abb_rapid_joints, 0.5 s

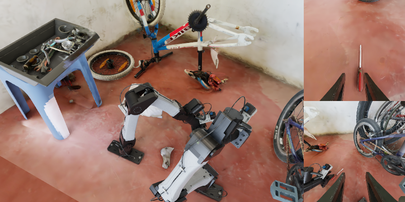R joints -28 31 83 -75 1 0, 107 -268 386, 81 -44 -39, -47 -88 1, 45. L joints -46 102 56 0 13 14, 288 -140 64, 31 -64 -71, -90 -43 -1, 40. Camera -431 -162 983, 62 30 -72, 43 -90 -1
T_ROB_R: MoveAbsJ [-27.8,30.9,82.8,-74.9,0.8,0.0], vmax, fine, tool0;
T_ROB_R: g_MoveTo 45.3;
T_ROB_L: MoveAbsJ [-45.8,102.0,55.6,0.1,12.9,14.0], vmax, fine, tool0;
T_ROB_L: g_MoveTo 39.8;

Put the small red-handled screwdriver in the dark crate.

T_ROB_R: g_MoveTo 45.4;
T_ROB_L: MoveAbsJ [-46.7,104.2,54.7,1.5,14.1,14.6], vmax, fine, tool0;
T_ROB_L: g_MoveTo 39.9;
